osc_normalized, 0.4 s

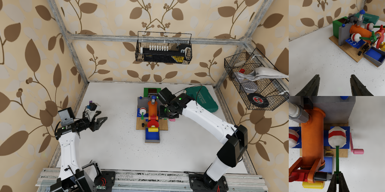R 311 -73 188, 38 6 -92, 2 -100 -5, 5. L 273 289 215, 70 -58 -41, -65 -76 -1, 54. Camera -128 51 879, 64 1 -77, 3 -100 1

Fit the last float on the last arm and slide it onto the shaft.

[-0.009, 0.017, -0.001, 0.007, 0.000, 0.004, 1.00, 0.000, 0.000, 0.000, 0.000, 0.000, 0.000, -0.16]
